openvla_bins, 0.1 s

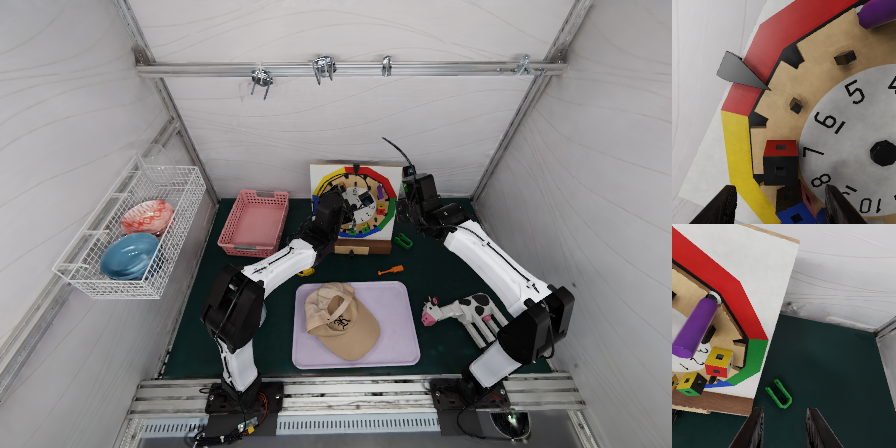R 219 -64 810, 7 -28 96, 97 -20 -13, 30. L 14 -92 852, 19 -64 74, 48 72 50, 53. Camera 881, 0 -64 -77

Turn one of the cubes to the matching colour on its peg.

128 128 128 128 128 128 85 128 128 128 128 128 128 153
